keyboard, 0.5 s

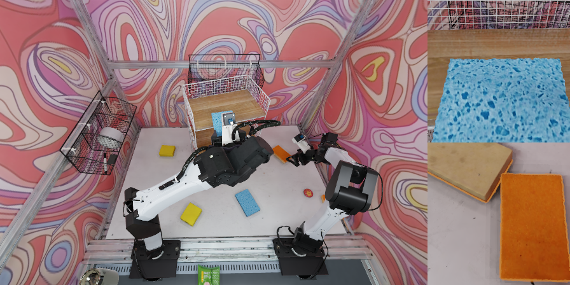R 424 770 551, -41 73 55, 81 2 58, 91. L 38 432 405, -14 19 97, 99 -6 15, 65. Camera 884, 0 77 64, 100 0 0

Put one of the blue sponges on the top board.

L> a3 r10 w59 q1 x40
